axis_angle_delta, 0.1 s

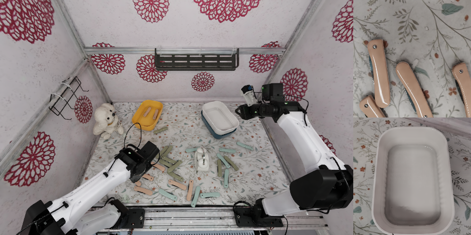R 423 -263 272, 65 25 -71, 35 -94 0, 35. L 184 237 110, 26 20 -95, 70 -71 4, 32. Camera -58 64 792, 64 -1 -77, -1 -100 1

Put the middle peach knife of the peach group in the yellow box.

right position: 0.0 0.0 0.0; gripper: 3.5
left position: -4.0 1.4 -0.8; rotation: 0.27 0.18 0.95 8.1; gripper: 3.1
